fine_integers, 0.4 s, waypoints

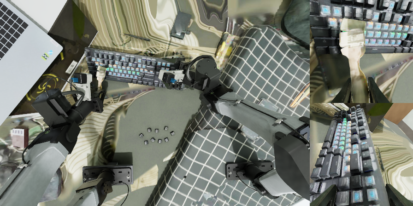R 443 54 83, 43 80 -40, 86 -24 45, 75. L 357 310 84, 57 -29 -77, -20 -96 21, 26. Camera 317 99 605, -3 -1 -100, -3 -100 1
44279,5395,8254,-16840,-17184,-15064,7530,35724,30951,8415,27188,-1830,9121,2573

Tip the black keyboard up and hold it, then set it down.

44293,5403,8230,-16842,-17160,-15063,6226,35172,30910,8315,27189,-1666,9059,0
